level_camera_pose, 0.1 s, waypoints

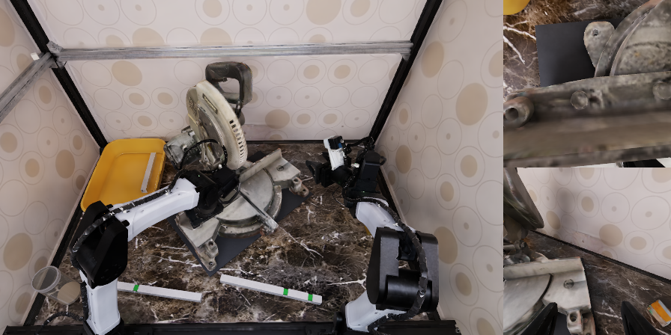R 201 664 587, -50 26 82, 86 1 52, 61. L -164 777 459, -24 92 31, 80 1 60, 58. Camera 882, -1 77 64, 100 1 0
R550666397450526582586501552061 L459694365476592531580501560058

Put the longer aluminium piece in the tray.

R550666397450526582586501552062 L459693365477592531579500561017
